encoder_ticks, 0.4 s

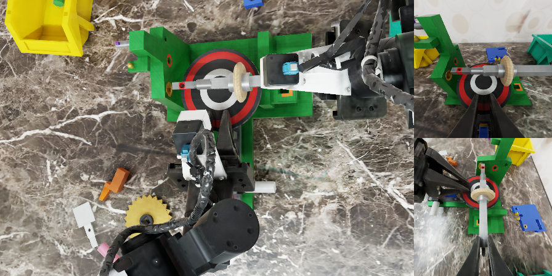R joints 8 117 93 -52 -45 -80, 413 -125 118, 8 72 -69, 99 2 13, 14. L joints -57 113 61 11 -52 -33, 364 -1 86, 92 5 -39, 4 -100 -4, 19. Camera 299 -189 692, 7 32 -95, 3 -95 -32
2140,3377,3107,1460,1539,1136,14,1394,3338,2739,2176,1455,1676,19

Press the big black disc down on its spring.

2140,3377,3107,1460,1539,1136,0,1405,3333,2702,2215,1487,1669,20
